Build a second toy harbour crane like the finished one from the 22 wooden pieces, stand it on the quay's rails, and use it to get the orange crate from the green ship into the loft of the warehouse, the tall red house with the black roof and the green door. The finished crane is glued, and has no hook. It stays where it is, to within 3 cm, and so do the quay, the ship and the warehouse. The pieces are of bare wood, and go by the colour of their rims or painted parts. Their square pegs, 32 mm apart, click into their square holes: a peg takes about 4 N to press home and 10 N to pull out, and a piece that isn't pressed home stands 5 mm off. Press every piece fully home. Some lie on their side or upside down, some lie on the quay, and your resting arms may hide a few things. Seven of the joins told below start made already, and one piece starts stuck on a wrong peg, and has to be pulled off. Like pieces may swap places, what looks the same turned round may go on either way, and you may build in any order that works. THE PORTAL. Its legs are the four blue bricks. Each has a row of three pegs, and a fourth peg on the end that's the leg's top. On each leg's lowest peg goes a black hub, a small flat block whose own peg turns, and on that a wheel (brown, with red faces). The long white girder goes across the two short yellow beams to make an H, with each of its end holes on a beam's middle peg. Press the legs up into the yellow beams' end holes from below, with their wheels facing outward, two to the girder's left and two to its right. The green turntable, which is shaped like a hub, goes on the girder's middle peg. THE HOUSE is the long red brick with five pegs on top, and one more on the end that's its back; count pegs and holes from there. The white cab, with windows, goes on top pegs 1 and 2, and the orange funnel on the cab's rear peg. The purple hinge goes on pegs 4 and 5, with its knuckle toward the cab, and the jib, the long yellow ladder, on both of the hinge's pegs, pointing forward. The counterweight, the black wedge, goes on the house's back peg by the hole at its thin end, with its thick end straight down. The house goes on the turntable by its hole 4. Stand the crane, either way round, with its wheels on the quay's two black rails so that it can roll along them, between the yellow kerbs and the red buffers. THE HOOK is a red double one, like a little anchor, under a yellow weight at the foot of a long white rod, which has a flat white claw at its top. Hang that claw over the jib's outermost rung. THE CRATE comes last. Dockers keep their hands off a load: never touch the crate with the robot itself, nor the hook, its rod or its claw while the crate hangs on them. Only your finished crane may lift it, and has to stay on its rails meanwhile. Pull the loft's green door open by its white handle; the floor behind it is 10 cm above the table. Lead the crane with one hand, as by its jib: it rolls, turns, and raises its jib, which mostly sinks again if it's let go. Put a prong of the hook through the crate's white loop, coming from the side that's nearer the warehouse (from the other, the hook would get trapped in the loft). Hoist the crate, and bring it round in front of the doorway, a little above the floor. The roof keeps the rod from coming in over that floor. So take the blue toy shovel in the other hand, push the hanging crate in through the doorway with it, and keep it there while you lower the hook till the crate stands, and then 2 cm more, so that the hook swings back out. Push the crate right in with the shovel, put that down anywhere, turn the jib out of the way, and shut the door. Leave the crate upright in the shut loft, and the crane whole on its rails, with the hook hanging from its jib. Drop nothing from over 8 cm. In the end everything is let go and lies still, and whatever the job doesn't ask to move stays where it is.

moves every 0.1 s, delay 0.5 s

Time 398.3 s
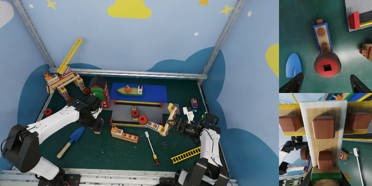C551 R544681340417528549538592511031 L443708348505599514596500471081

L500507503
L500508503
L500507503
L500505502
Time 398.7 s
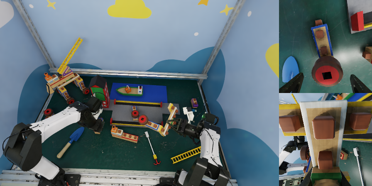C551 R544681340417528549538592511031 L443712348505599515596500471081

L499502502
hold
hold
L499501500501500500460
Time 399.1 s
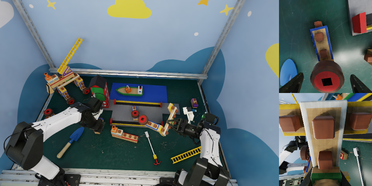C551 R544681340417528549538592511031 L443714349505599515596499471081

L499501500501500500460
L499500500501500500460
L499500500501500500460
L499500500501500500460
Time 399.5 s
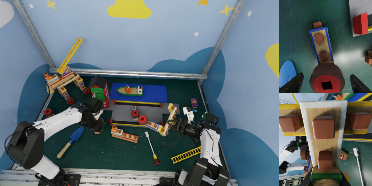C551 R544681340417528549538592511031 L443715350505599516596499472081

L499500500501500500460
hold
hold
hold
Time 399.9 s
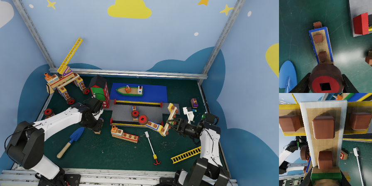C551 R544681340417528549538592511031 L443715350505599516596499472051

hold
L499500491
L498500481
L498500474
L497500471
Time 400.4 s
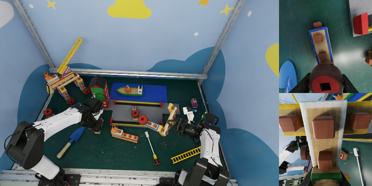C551 R544681340417528549538592511031 L443715350506599516596499472051

L499501471496500502490
L499501477496500502490
L499500479495500502490
L498500480495500502490
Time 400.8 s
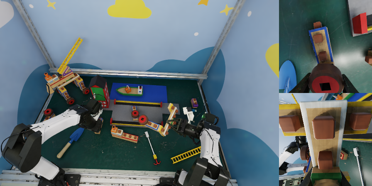C551 R544681340417528549538592511031 L443715349507598519596499472051

L498500478495500502490
L498500478495500502490
L498500478495500502490
L498500479496500502490
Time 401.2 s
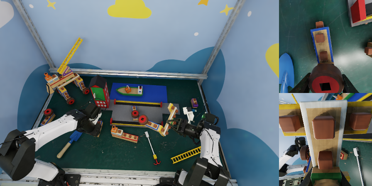C551 R544681340417528549538592511031 L442715344507598521596499471051

L498500481496500502490
L498500484496500502490
L498500487496500502490
L498500488496500502490
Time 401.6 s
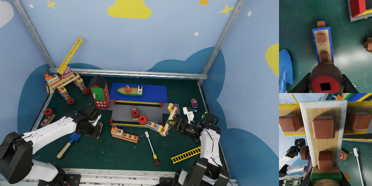C551 R544681340417528549538592511031 L442715341507598521596499471051

L498500489496500502490
L498500489496500502490
L498500489496500502490
L498500489496500502490
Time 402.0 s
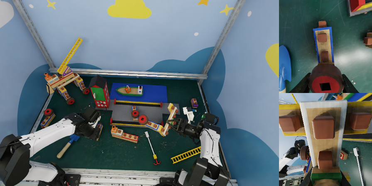C551 R544681340417528549538592511031 L442715339507598521596499471051

L498500489496500502490
L498500489496500502490
L498500492497500501490
L499500495
L500499497
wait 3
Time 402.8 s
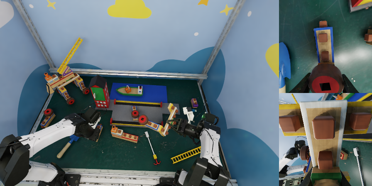C551 R544681340417528549538592511031 L442715337506598518596500472051

hold
hold
L502499501
L502499502
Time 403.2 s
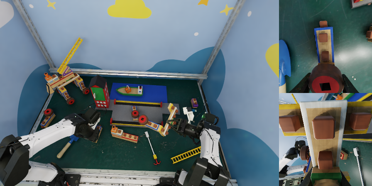C551 R544681340417528549538592511031 L441715336505598517596500472051

L502499502
L502499502
L502499502500500499527
L502499502500500499527
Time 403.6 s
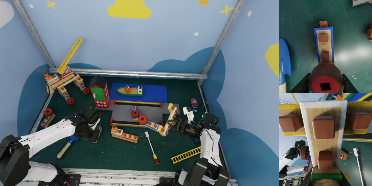C551 R544681340417528549538592511031 L441715335504599517596500472051

L502499502500500499524
L503499503
L503499504
L503499505
L503486502
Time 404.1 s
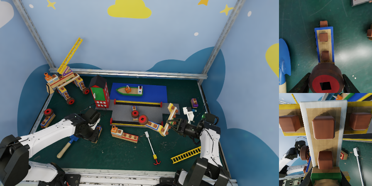C551 R544681340417528549538592511031 L441715335504599516596501472065

L502473500
L503461507502498498500
L506454515503495498500
L506474527502491498484
L503496532500488500484
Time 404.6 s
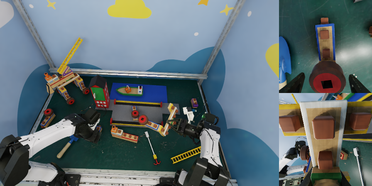C551 R544681340417528549538592511031 L440715334503599515596501472077

L501513532498487501491
L501514532500488501500
L503509530504491499500
L504507527506494498500
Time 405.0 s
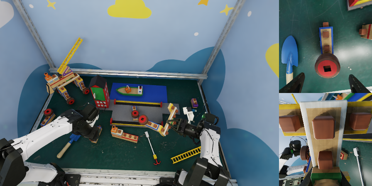C551 R544681340417528549538592511031 L441705336504599517596500474074

L503508523506496498500
L502509519505497499500
L500511516504497499500
L499513514503497500500
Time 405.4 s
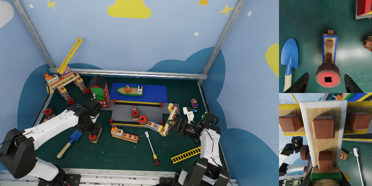C551 R544681340417528549538592511031 L441709341500599511599502483062

L499513514502497500500
L499513514502498500500
L499510513502498500500
L498507511502498500500
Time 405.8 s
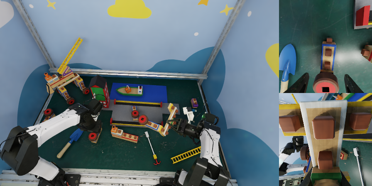C551 R544681340417528549538592511031 L443710344502599514599500486062

L499505511503498500500
L499504510
L498504510
L498503510
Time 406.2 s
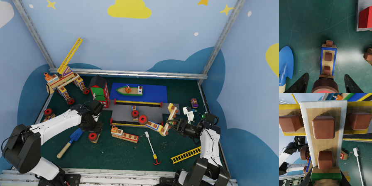C551 R544681340417528549538592511031 L443713345502599514599500487062

L498503510
L498503510
L498503510
L498503510
